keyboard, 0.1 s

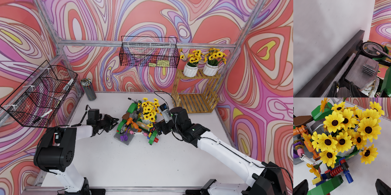R 98 619 414, -44 62 65, 82 0 57, 93. L -184 751 500, 62 53 58, 26 -84 48, 17. Camera 818, 2 72 70, 100 -2 0

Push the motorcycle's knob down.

L> a1 f2 s2 x5
